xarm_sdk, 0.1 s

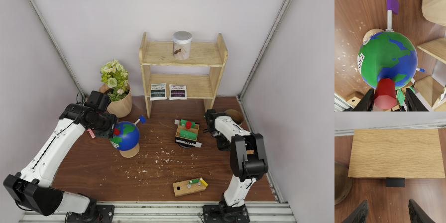R 311 -372 81, -2 -61 -79, -100 8 -4, 57. L 297 200 243, 34 -18 -92, 91 -17 38, 47. Camera -125 -42 883, 64 0 -77, 0 -100 0
right.set_servo_cartesian([311.0, -372.2, 80.6, -177.2, -37.9, -96.1])
right.set_gripper_position(517)
left.set_servo_cartesian([296.9, 199.7, 243.3, 157.8, 6.2, 76.9])
left.set_gripper_position(424)

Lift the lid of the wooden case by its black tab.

right.set_servo_cartesian([299.7, -376.7, 71.7, -181.2, -40.0, -94.1])
right.set_gripper_position(529)
left.set_servo_cartesian([284.4, 205.7, 255.7, 159.4, 6.1, 76.7])
left.set_gripper_position(434)
